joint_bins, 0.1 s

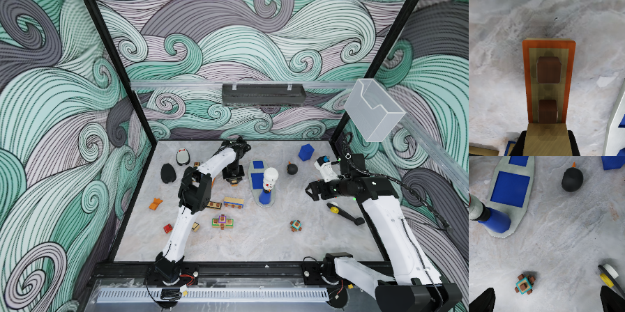R joints 3 62 68 -65 -10 -11, 255 -263 227, 50 20 -84, 28 -96 -6, 91. L joints -30 137 123 -77 1 -40, 398 63 55, -2 -1 -100, 16 -99 1, 31. Camera -138 68 869, 66 -1 -75, 0 -100 0

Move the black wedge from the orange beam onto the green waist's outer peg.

127 122 119 136 118 119 229 129 116 111 140 133 139 0
